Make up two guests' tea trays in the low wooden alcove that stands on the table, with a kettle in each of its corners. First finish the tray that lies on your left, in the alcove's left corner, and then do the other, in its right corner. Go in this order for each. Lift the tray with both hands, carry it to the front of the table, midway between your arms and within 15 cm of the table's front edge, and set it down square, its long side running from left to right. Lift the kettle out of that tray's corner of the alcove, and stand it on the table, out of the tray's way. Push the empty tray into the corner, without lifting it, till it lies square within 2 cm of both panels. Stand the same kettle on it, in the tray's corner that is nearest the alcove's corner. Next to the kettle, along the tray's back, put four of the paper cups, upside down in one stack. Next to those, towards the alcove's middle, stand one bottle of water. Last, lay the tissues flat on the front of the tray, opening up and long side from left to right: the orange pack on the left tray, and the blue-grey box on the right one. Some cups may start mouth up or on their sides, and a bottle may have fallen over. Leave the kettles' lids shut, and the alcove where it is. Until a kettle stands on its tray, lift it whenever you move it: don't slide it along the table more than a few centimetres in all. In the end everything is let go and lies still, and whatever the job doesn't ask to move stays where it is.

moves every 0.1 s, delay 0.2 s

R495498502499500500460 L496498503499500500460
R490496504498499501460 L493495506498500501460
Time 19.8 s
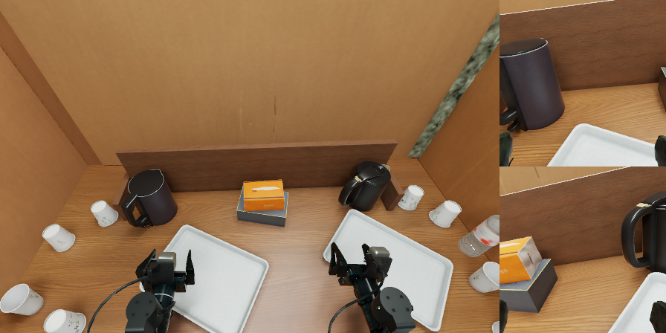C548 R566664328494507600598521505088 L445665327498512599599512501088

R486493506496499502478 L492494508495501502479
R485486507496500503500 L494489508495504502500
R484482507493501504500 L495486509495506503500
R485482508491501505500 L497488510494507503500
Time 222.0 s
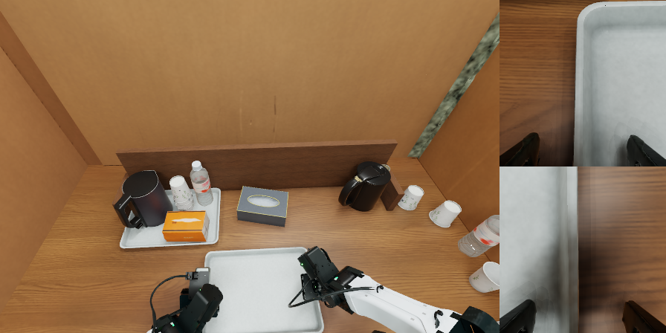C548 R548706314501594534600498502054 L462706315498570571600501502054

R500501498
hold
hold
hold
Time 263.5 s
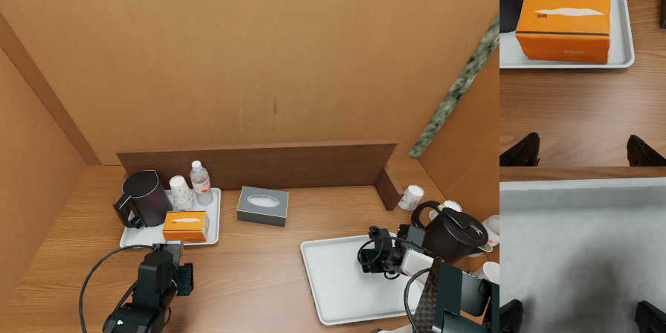C548 R597706336499589546600499505069 L449673320499570571600500502054

R487493507503503502500
R490492509504502502500
R491491510505502501500
R490490511505501501500
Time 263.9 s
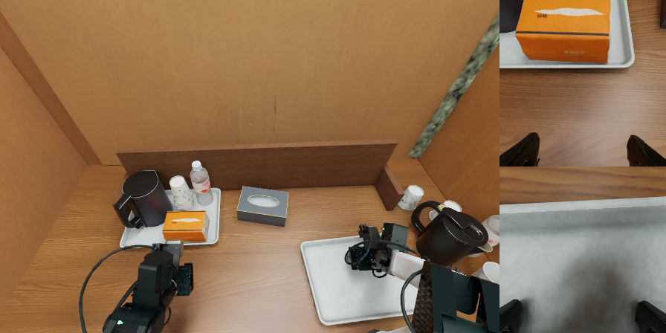C548 R590707338499588548600500502069 L449673320499570571600500502054

R490492509504501501500
R492492509504500501500
R492492509504500501500
R491492509504500501500
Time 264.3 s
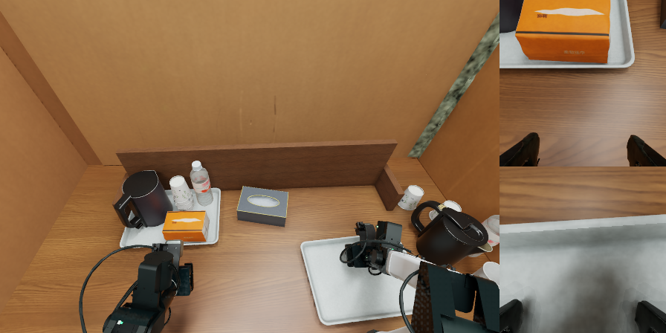C548 R588706341500586550600499502069 L449673320499570571600500502054

R492493508504500501500
R495494505503500502500
R497495503
R497495502
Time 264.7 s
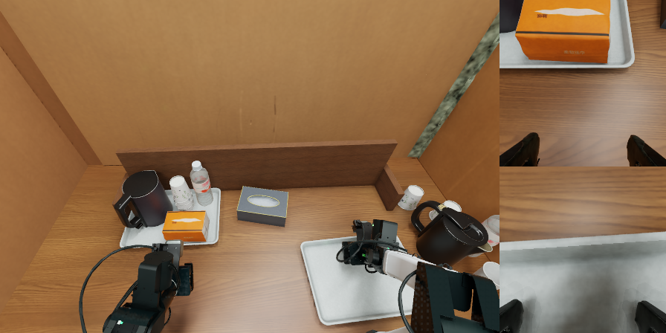C548 R586705343500585553600499501069 L449673320499570571600500502054

R497495502
R497495502
R498495502
R498496502
R498496502
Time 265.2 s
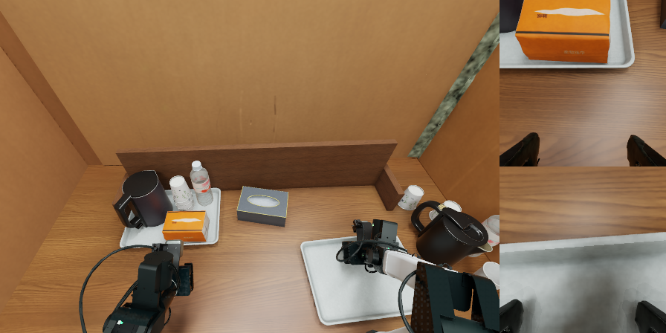C548 R586705343500585553600500501069 L449673320499570571600500502054

R498497502
R498498501
R498499501
hold
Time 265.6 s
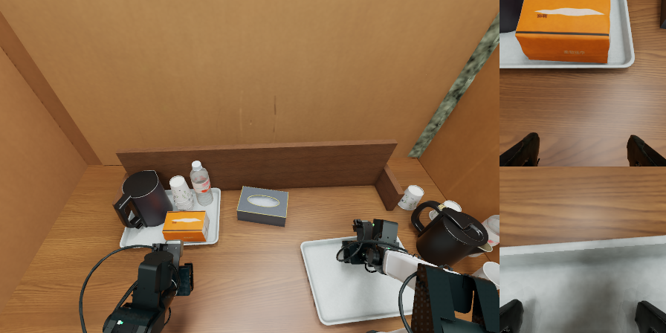C548 R586704343499584554600500501069 L449673320499570571600500502054

hold
hold
R500504509
R499509518
R499510529501500499500
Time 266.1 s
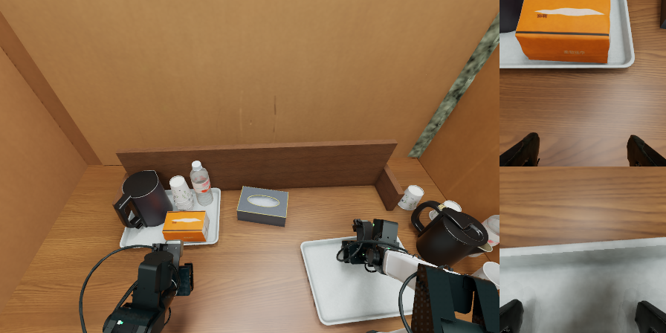C548 R586704343499584554600501502069 L449673320499570571600500502054

R500508538502500499500
R502502545506501499500
R504501547508502499500
R504501547508502499500
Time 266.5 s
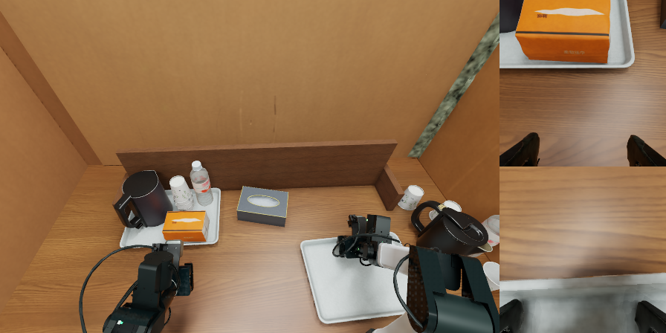C548 R584707351497583556600501503069 L449673320499570571600500502054

R503501546508501500500
R503501547508501500500
R502502547508501500500
R501503547508501500500
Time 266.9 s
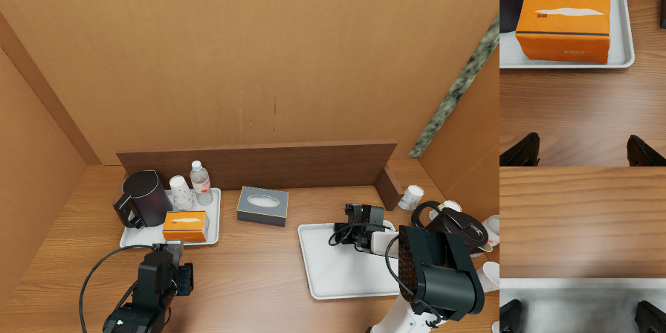C548 R585707367497576565600501503069 L449673320499570571600500502054

R501503547509501500500
R502504546509501500500
R502505546508501500500
R501505545507500500500
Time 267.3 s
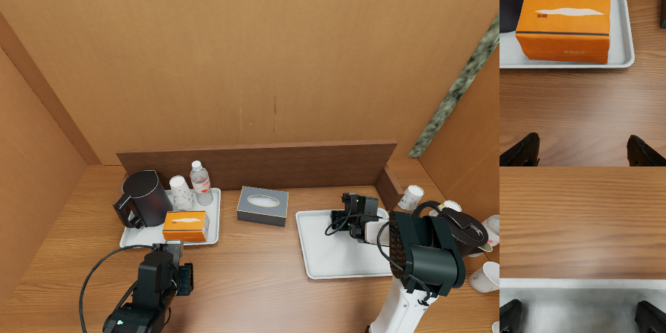C548 R586707381498569573600501503069 L449673320499570571600500502054

R501505546508500500500
R501505544508501500500
R500506540507501501500
R500507531505501501500
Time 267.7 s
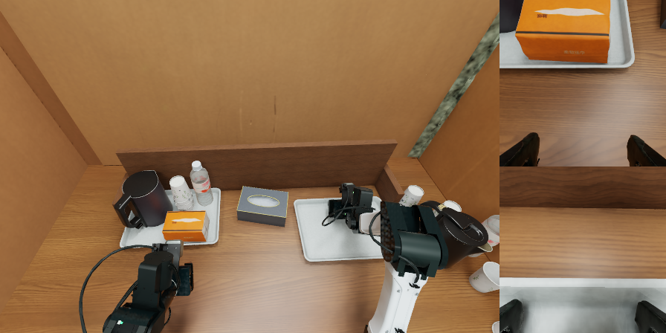C548 R586707395497561579600500503070 L449673320499570571600500502054

R500508527504501500500
R501508523504500500500
R501508522503500500500
R501509518502500500500
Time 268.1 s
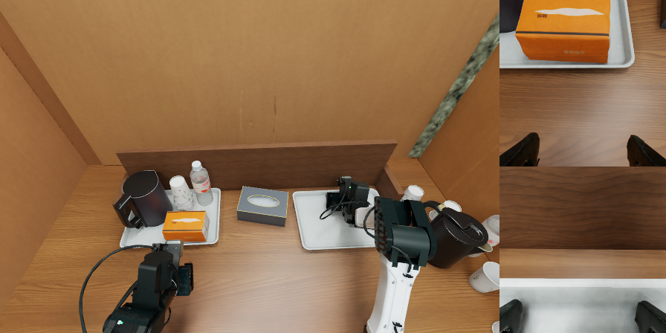C548 R587707403497557582600501503070 L449673320499570571600500502054

R500508516
R500509514502501500500
R499510512
R501508506
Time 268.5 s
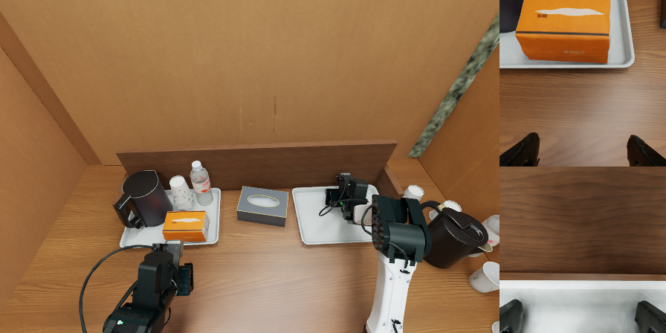C548 R587706408497554584600501503070 L449673320499570571600500502054

R504506502499502499500
R504506502
R504506502
R504506502
R504506502
R504506502
R504505502
R503505502
R503505502
R502505500
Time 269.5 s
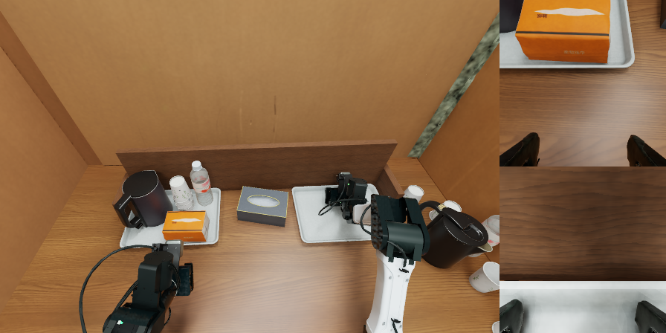C548 R587706409497553585600501503070 L449673320499570571600500502054

R502505499
R501503499
R500502499
R501502499
